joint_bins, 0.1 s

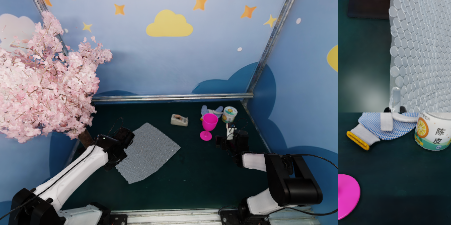R joints -2 86 27 27 0 -1, 385 -315 70, 85 -1 -53, 0 -100 1, 97. L joints -25 71 56 -66 -27 -67, 230 283 135, 31 36 -88, 69 -72 -5, 8. Camera -125 17 812, 70 -1 -72, -3 -100 -1

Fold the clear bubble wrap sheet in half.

128 128 128 128 128 128 254 124 140 147 121 128 124 16
